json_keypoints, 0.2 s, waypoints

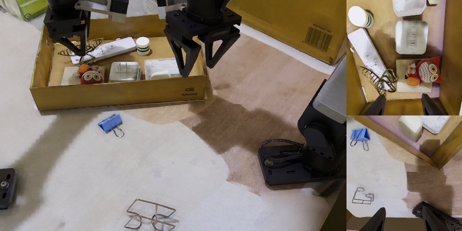R 127 -110 147, -15 10 -98, 48 -86 -16, 54. L 269 97 99, 1 -15 -99, -100 8 -2, 52. Camera -328 -29 566, 64 -6 -77, -9 -100 -1
{"right": {"points": [144.4, -122.8, 264.8, 109.1, -78.5, 152.7, 144.4, -142.0, 140.7]}, "left": {"points": [267.5, 115.5, 217.4, 232.9, 100.0, 98.0, 304.3, 94.0, 99.6]}}

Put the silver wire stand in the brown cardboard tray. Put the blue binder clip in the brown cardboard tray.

{"right": {"points": [98.3, -144.3, 266.5, 66.6, -103.0, 152.7, 111.5, -157.5, 142.7]}, "left": {"points": [237.2, 106.4, 241.1, 210.8, 100.2, 119.9, 273.1, 84.6, 124.2]}}
